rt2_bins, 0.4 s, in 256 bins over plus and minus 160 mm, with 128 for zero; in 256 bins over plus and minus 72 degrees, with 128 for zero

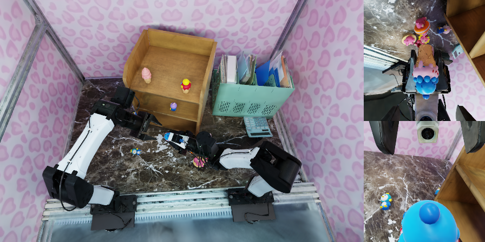R 244 42 170, 47 87 -17, 86 -40 33, 34. L 240 90 247, -5 -70 -71, 86 -39 32, 55. Camera -110 2 972, 47 -2 -88, -6 -100 -1

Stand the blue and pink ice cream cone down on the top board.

0 126 117 133 120 138 114 255 118 150 136 103 103 126 100
